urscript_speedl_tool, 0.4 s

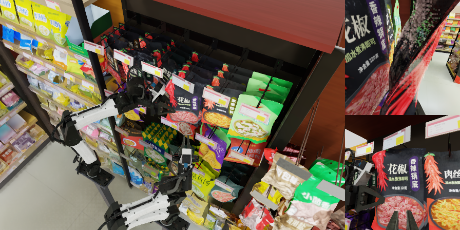R 52 809 545, 4 -54 84, 100 0 -5, 10. L 6 814 700, 94 4 -35, -35 -6 -94, 19. Camera 2273, 0 77 63, 100 0 0

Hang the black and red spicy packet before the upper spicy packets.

speedl(in_tool([0.000, 0.000, 0.000, 0.00, 0.00, 0.00]), a=5) # right
rq_move(227) # right
speedl(in_tool([0.012, -0.020, 0.004, -0.01, -0.01, 0.01]), a=5) # left
rq_move(255) # left
